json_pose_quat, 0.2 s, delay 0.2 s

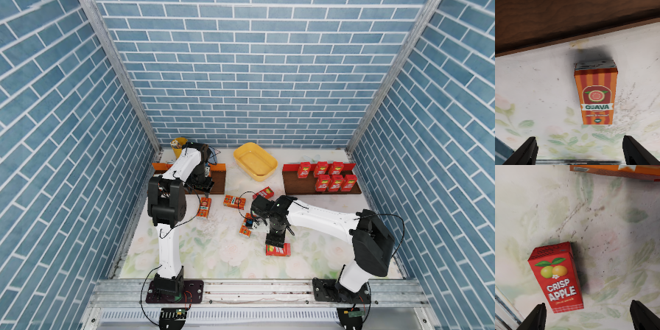R 186 -68 87, 6 -4 -100, 97 -21 6, 73. L 368 263 104, -18 11 -98, -21 -97 -7, 74. Camera -116 51 890, 64 -1 -77, 0 -100 1
{"right": {"position": [0.186, -0.068, 0.087], "rotation": [0.033, 0.779, 0.626, 0.011], "gripper": 0.073}, "left": {"position": [0.368, 0.263, 0.104], "rotation": [0.046, -0.989, 0.104, 0.097], "gripper": 0.074}}

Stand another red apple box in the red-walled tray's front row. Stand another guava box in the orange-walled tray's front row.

{"right": {"position": [0.159, -0.058, 0.070], "rotation": [0.074, 0.727, 0.678, -0.079], "gripper": 0.074}, "left": {"position": [0.369, 0.250, 0.069], "rotation": [0.006, -0.993, 0.038, 0.112], "gripper": 0.075}}
